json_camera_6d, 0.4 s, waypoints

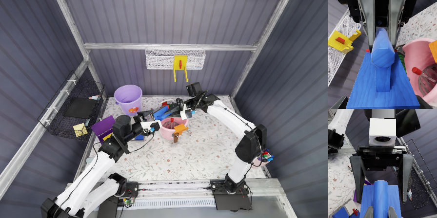R 17 27 664, -92 37 -15, -32 -90 -30, 16. L -51 45 682, 68 -43 60, 33 90 28, 73. Camera 878, 1 -64 -76
{"right": {"position": [0.017, 0.027, 0.664], "rotation": [0.246, 0.227, -0.942, -0.316, -0.900, -0.299], "gripper": 0.016}, "left": {"position": [-0.051, 0.045, 0.682], "rotation": [0.656, -0.011, -0.755, 0.332, 0.902, 0.275], "gripper": 0.073}}

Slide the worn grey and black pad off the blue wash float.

{"right": {"position": [0.017, 0.027, 0.666], "rotation": [0.241, 0.221, -0.945, -0.319, -0.902, -0.293], "gripper": 0.000}, "left": {"position": [-0.051, 0.045, 0.682], "rotation": [0.655, -0.011, -0.756, 0.333, 0.902, 0.275], "gripper": 0.070}}
